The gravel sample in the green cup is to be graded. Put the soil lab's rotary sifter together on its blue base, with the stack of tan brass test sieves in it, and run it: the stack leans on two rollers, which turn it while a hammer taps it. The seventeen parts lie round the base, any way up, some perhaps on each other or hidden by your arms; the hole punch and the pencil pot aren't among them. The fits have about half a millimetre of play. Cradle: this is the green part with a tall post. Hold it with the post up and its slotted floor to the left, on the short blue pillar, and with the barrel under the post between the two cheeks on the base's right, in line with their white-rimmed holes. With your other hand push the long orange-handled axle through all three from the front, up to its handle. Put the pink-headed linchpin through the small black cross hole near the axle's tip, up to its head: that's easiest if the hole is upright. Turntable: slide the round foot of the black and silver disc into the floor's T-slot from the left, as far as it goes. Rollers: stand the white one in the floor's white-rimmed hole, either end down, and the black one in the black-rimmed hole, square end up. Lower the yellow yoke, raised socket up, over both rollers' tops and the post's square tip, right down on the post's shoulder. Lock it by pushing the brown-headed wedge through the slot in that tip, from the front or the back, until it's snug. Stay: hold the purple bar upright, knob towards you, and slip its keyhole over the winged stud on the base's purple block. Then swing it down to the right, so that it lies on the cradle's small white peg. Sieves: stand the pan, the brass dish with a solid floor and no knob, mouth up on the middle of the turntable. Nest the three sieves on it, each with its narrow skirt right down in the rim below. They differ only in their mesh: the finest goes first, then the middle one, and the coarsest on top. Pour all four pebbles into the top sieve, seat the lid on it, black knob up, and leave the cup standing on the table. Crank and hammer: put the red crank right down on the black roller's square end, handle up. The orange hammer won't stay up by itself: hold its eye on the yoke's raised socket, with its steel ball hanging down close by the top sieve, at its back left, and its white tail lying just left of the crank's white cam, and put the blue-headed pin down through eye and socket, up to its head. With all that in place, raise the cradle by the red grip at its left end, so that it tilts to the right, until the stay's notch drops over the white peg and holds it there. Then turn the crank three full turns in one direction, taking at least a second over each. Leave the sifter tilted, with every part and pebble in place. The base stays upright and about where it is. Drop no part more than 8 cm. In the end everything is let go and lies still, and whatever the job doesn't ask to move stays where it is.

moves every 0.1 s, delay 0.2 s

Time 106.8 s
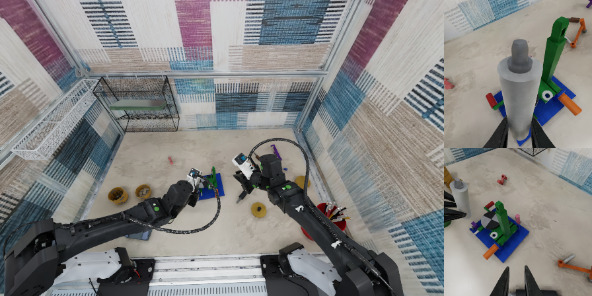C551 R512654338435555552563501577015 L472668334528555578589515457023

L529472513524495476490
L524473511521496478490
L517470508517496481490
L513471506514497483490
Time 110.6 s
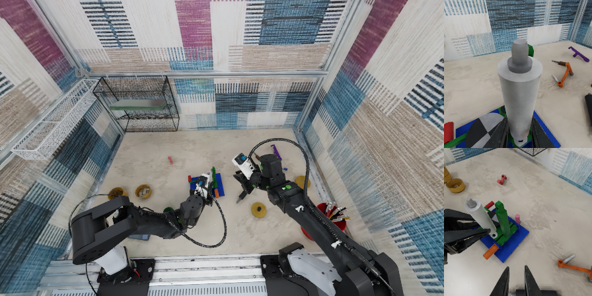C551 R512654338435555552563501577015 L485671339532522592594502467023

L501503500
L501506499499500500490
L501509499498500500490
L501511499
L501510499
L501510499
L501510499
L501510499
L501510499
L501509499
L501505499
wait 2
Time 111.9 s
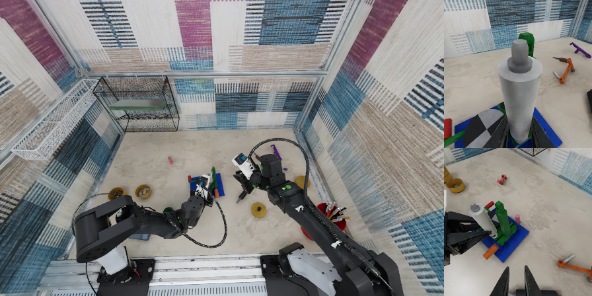C551 R512654338435555552563501577015 L485673339532524592594503467023

hold
hold
hold
hold
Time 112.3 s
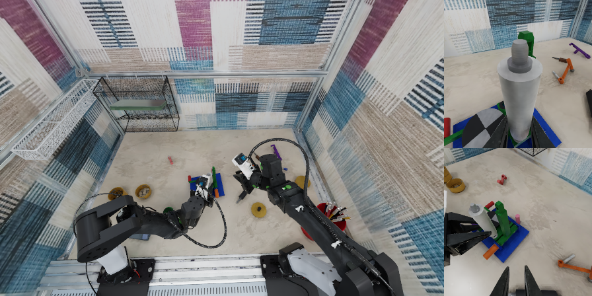C551 R512654338435555552563501577015 L485673339532524592594502467023

hold
L500503500499500501490
L500505500
L500507500498500501490
L500508500
L500505500
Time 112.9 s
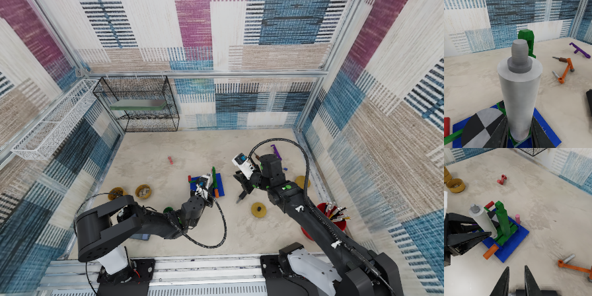C551 R512654338435555552563501577015 L485675339532525591594502467023

L500503501
hold
hold
hold
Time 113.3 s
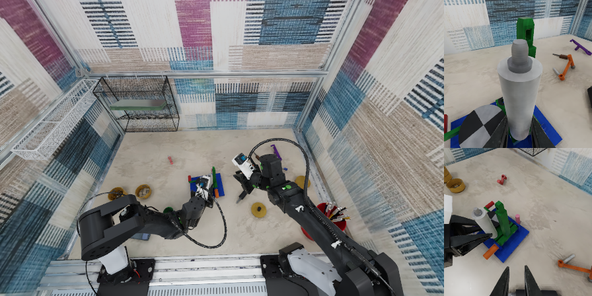C551 R512654338435555552563501577015 L485676338532526591594502466023

L500502501499500500490
L500504501
L500507501498500501490
L500509502
L499508501
L499506501
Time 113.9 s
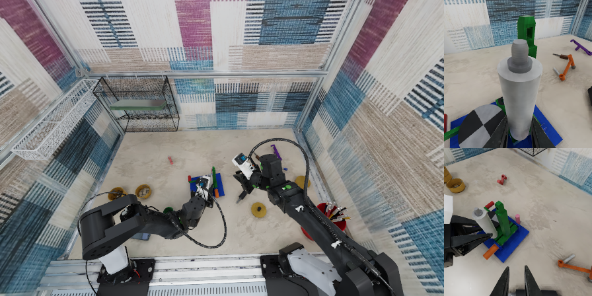C551 R512654338435555552563501577015 L485677339532526591594501467023

L500503501
L500503501
L500503501
L500503501
L501503500
L501503500
L501502500
hold
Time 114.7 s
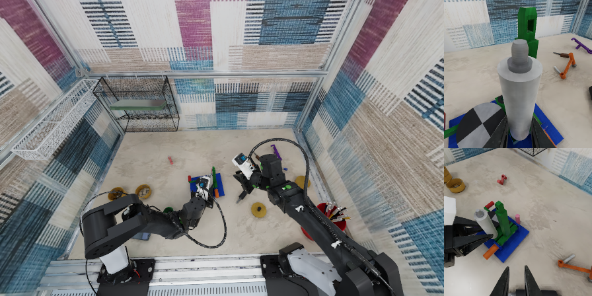C551 R512654338435555552563501577015 L485677339532526591594501467023

hold
hold
hold
hold
hold
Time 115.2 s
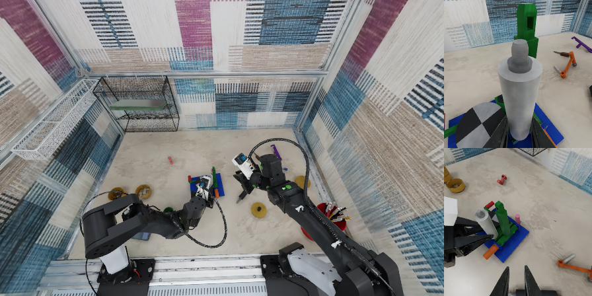C551 R512654338435555552563501577015 L485678339532527591594502467023

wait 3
L500501500499500500514
L500501500499500500513
L500501500499500500512
L499496501
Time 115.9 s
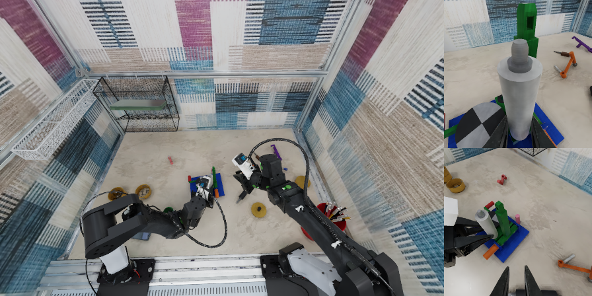C551 R512654338435555552563501577015 L486679338532529590594503465035

L499493502502499498500
L500493502502499498500
L500493502502499498500
L500493502502499498500
L500493501502499498500
L500494501
L499495501
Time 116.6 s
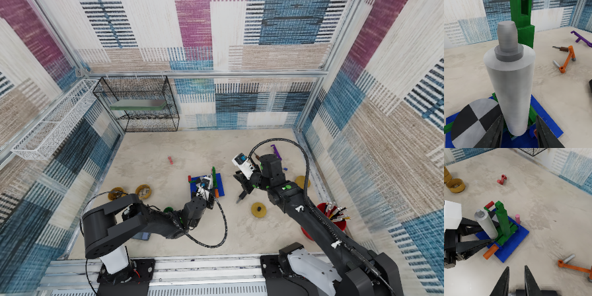C551 R512654338435555552563501577015 L486680338533530590594503465035

L499496501
L499497501
L499498500
hold
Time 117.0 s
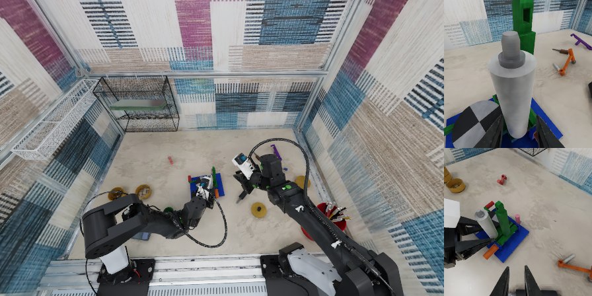C551 R512654338435555552563501577015 L486679338532529590594502466035

hold
hold
hold
hold
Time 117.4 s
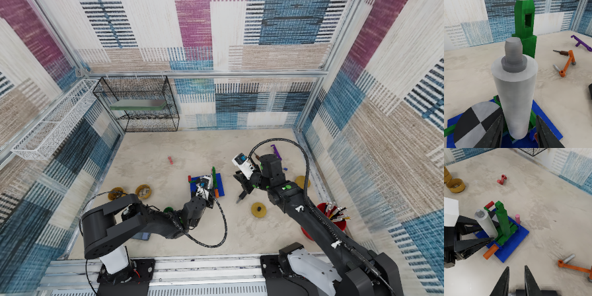C551 R512654338435555552563501577015 L485678339532528590594502466035

hold
R504489490498495498500 L494501487499499501500
R508478480496490496500 L488501473497499502500
R509474478495489496500 L485503470496499503500
R509465476497487498500 L492510465493501504510
R509467474497487498500 L499516464490503505510
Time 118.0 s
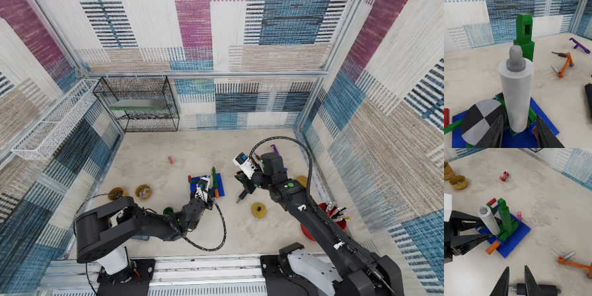C551 R514651337435558549561502579015 L484675335533527591594501466035

R509470475496488498500 L502521463489505506505
R508469474497488500500 L508527466487506507500
R507469474497487501500 L514533469486507509500
R508469474497488502500 L520536470485509509500
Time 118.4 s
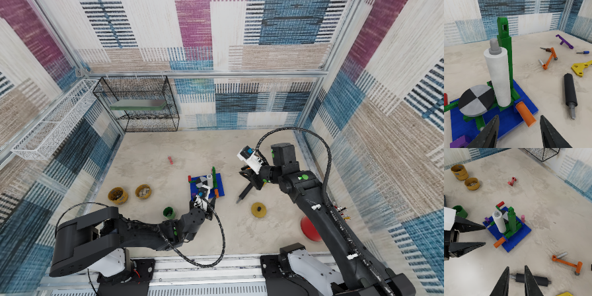C551 R517638333431559543553500585015 L487674323538532587592497460045

R508465478498489502500 L527535474484510509500
R509464482499490503500 L529540478483511510500
R508467485499492503500 L526542481484511510500
R504481486498493502500 L527542486482512511500
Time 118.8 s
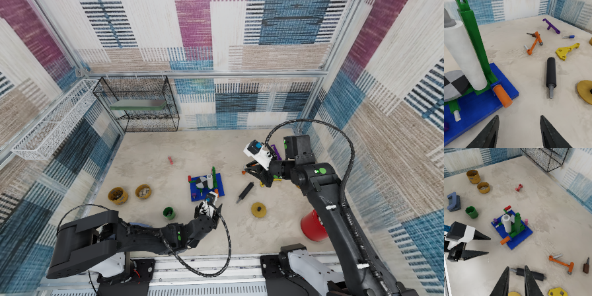C551 R521626330428557539547499588015 L495678317543542580589497454045

R499494486497494502500 L530541490480514512500
R497502488496495502500 L533529502481513510500
R498503491496497501500 L530520512482512509500
R498502493497498501500 L521517515484510509500
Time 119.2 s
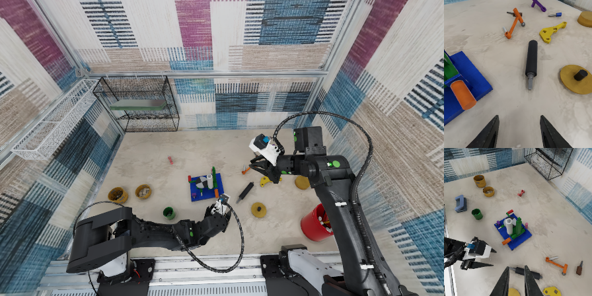C551 R523619328425555537543498590015 L508685315550556567582493444045

R499502494497498501500 L517514515486510509500
R499501496 L512514512488510510500
R499500497 L510514511489509509500
L507514509490508509500
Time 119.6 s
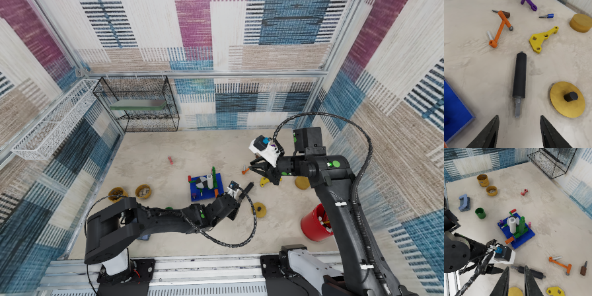C551 R523620326425556535542501591015 L516681324553562558579488440045

L503519502492506508500
L502525500493505508500
R500498501 L502530499494504508500
R500498501 L503529502494504507500
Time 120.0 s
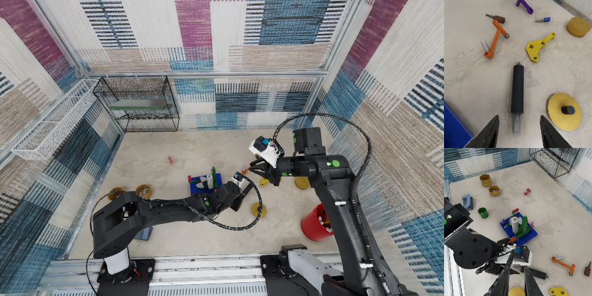C551 R522620326424556533541502591015 L519678328554564554577487438045

L503525503495503506500
L503522503496503505500
L504521503496503505500
L504523503496503505500
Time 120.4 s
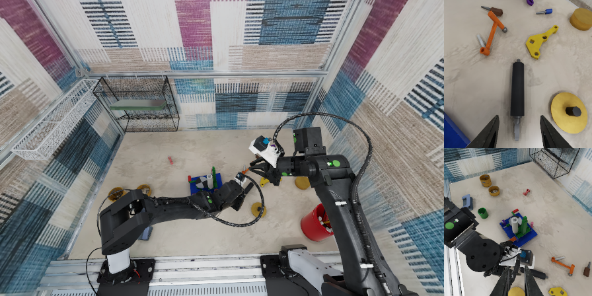C551 R522620326424556534541502591015 L521682330554567551577487437045

L502523503496502505500
L500521500496502505500
L499519498496502504500
L498518498496502504500
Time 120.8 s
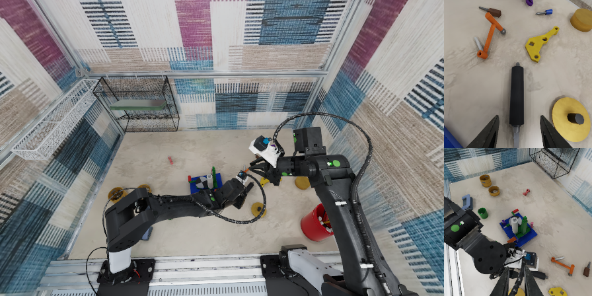C551 R522620326424556534541501591015 L522683331554567551576487437045

L498518498496502504500
L498518498497502504500
L498516498497502504500
L498511497498501503500
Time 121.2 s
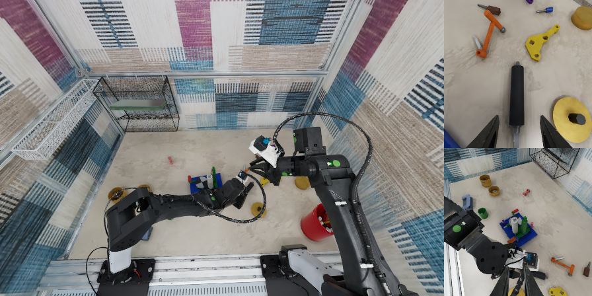C551 R522620326424556534541502591015 L522685331553569550576487436045

L499504499
L501500500
hold
hold
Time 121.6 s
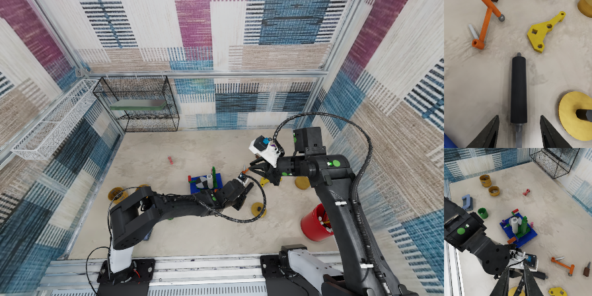C551 R522620326424556534541502591015 L522688331552571548576488436045

hold
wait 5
L505506505
L509511509
L511514512
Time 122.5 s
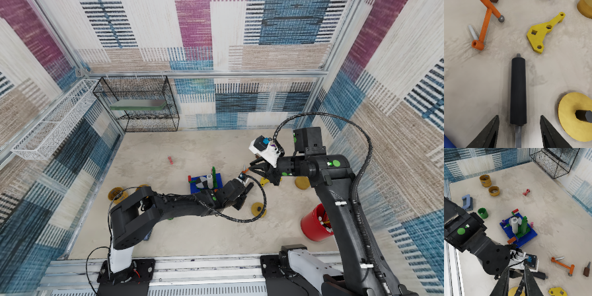C551 R522620326424556534541502591015 L522688331552571548576488436045

L509512512
L507504510
L507500508502500497500
L508499507502501497500
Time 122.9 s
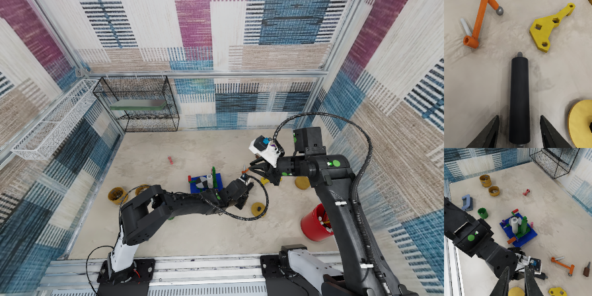C551 R522620326424556534541501591015 L524694333550573547576489436045

L508501507502501498500
L508503507
L507503507
L506503507
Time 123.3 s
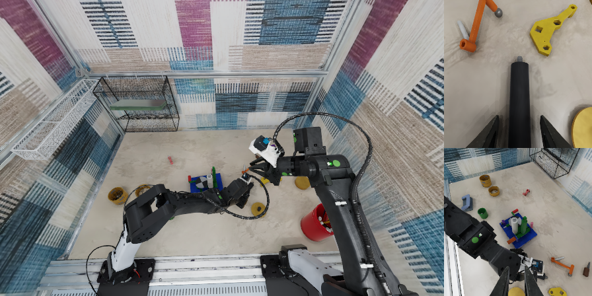C551 R522620326424556534541501591015 L526695335551572548576489436045

L505500505
L503499504
L502499503
L502499502
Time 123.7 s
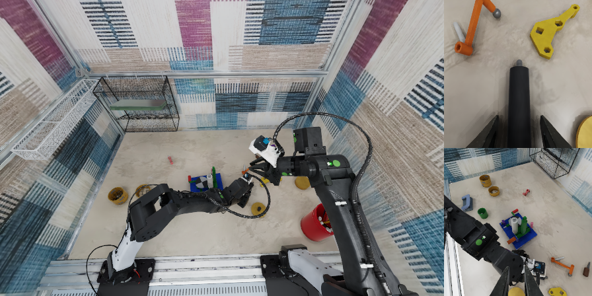C551 R522620326424556534541501591015 L528696336551571548576489436045

L502499502
L501499502
L501499502
hold
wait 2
